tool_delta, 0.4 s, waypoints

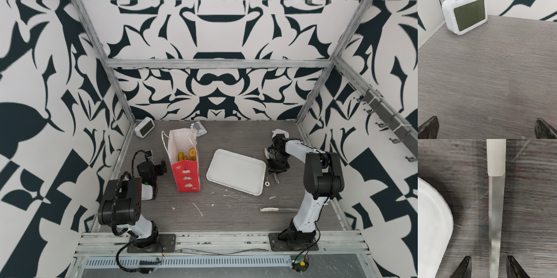R 362 863 467, 0 100 -3, 99 0 11, 37. L -292 822 501, -18 42 89, 98 0 20, 92. Camera 882, 1 78 63, 100 -1 0

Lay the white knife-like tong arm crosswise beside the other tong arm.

R505501500500503500463 L500500500
